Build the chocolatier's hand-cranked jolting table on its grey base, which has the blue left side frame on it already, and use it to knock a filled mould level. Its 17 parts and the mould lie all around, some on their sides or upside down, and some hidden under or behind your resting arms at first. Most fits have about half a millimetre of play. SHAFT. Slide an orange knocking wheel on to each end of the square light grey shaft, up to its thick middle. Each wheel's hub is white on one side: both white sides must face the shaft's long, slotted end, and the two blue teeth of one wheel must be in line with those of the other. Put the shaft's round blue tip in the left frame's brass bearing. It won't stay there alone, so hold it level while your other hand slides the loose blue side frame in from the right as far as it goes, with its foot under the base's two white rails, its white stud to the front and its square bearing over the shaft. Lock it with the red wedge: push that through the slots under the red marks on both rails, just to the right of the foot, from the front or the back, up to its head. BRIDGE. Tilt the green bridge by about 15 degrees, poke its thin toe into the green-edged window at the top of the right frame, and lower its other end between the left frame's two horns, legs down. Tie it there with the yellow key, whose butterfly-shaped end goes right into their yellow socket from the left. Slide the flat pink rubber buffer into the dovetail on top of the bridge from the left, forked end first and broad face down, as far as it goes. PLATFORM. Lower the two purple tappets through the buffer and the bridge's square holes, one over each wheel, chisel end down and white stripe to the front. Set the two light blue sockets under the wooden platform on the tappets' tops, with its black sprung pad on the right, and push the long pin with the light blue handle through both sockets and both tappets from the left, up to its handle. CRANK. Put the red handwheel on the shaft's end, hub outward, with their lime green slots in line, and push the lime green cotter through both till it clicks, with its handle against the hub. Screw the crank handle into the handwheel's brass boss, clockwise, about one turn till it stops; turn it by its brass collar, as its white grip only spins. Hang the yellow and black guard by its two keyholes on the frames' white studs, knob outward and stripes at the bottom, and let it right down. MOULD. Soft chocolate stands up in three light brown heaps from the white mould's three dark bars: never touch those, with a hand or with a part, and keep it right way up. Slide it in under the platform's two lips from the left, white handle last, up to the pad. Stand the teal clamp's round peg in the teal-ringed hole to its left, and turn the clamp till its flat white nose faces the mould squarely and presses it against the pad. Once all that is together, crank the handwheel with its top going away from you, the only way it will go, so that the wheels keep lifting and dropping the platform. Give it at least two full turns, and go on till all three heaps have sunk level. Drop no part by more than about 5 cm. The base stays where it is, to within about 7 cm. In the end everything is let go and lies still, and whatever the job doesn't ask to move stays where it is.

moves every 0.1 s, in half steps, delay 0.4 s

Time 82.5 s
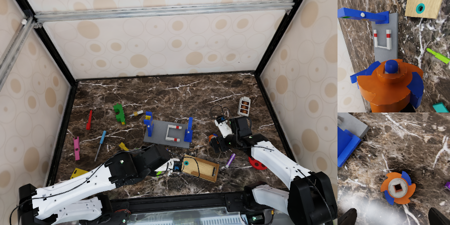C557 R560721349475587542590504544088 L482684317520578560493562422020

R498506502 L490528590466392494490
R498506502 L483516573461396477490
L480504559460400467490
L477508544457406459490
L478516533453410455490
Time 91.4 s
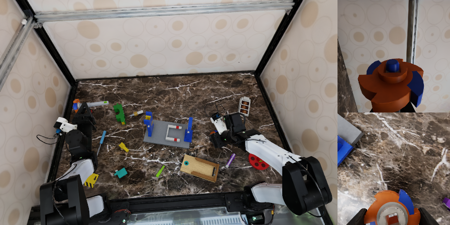C557 R557722356477587544589500546061 L412672368484489598502401489020

R470466494515470509490 L551498512502516500490
R447436488531444514490 L595498515502528500490
R429418483543426517490 L627498517502538500490
R419416480555414516490 L642498510502542500490
R415422478561410514490 L642498502502542500490
R421434476563416510490 L641498492502542500490
R427436479566424509490 L639498486502542500490
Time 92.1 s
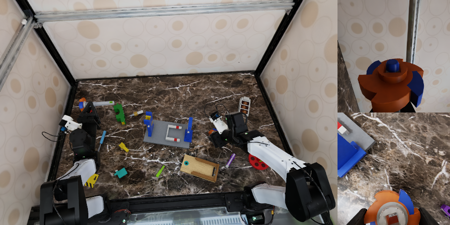C557 R552713356465580549580498560061 L424672370496489599501401489020

R437438480566432509490 L638498476502542500490
R443440482566438507490 L638498470502542498490
R447440478568442507490 L637500459500542498490
R450438474572442507490 L634500451500542498490
R450432464580440506490 L628500443500542498490
